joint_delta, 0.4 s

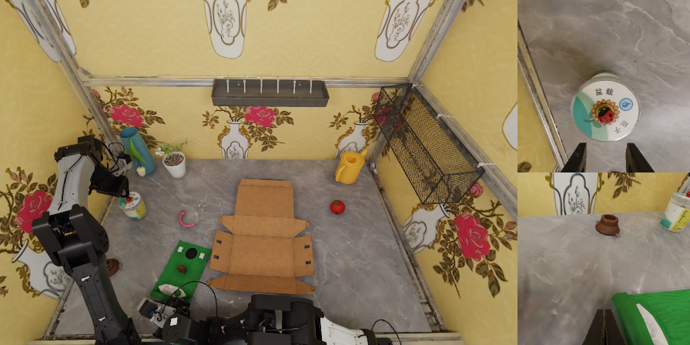R joints 85 134 73 43 25 -2, 123 273 45, 50 82 -30, 87 -47 17, 0. L joints 19 129 129 -80 6 32, 455 447 142, 20 -5 -98, -23 -97 0, 30. Camera -68 -16 845, 66 -2 -75, -2 -100 1

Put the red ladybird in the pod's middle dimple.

L499500488522500499501
